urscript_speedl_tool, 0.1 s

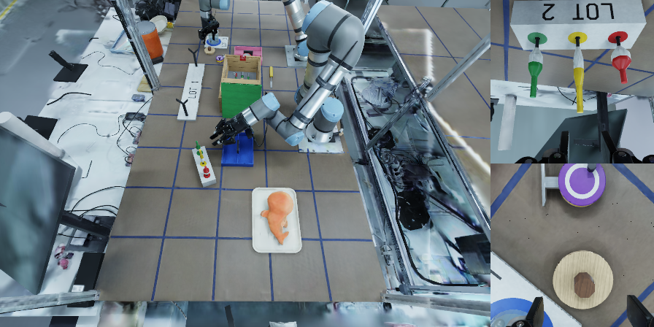R -235 932 1527, 0 100 0, -76 0 -65, 76. L -116 790 554, -81 49 -31, 36 0 -93, 33. Camera 1014, 3 87 48, 100 -3 0

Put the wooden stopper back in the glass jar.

speedl(in_tool([0.003, 0.002, -0.001, 0.00, 0.00, 0.00]), a=5) # right
rq_move(25) # right
speedl(in_tool([0.000, 0.000, 0.000, 0.00, 0.00, 0.00]), a=5) # left
rq_move(157) # left
